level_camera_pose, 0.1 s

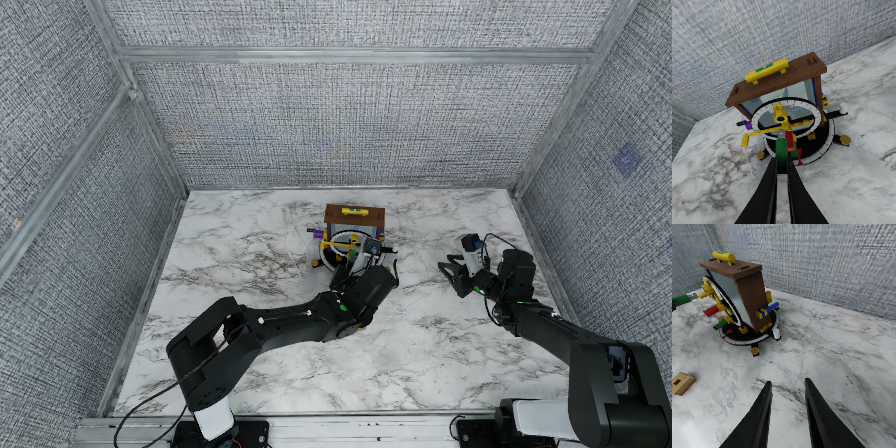R 280 752 486, -55 39 74, 82 4 58, 33. L 41 727 473, -2 37 93, 93 34 -11, 12. Camera 885, 0 78 63, 100 0 0
R570688371445539574582504558033 L510682368498537593593534489012

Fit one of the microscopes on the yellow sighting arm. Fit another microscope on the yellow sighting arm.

R571686372447536577582500557034 L510681368497536593594534490000
